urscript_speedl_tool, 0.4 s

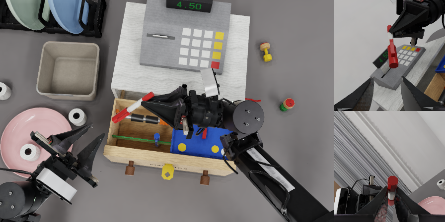R -28 611 191, -98 -17 12, -2 66 75, 9. L -137 642 138, 70 -10 71, 58 65 -49, 30. Camera 907, 2 96 28, 100 -2 0

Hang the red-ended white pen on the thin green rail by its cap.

speedl(in_tool([0.018, 0.007, 0.022, 0.05, 0.12, 0.01]), a=5) # right
rq_move(255) # right
speedl(in_tool([-0.005, -0.014, 0.015, 0.00, 0.07, 0.01]), a=5) # left
rq_move(164) # left
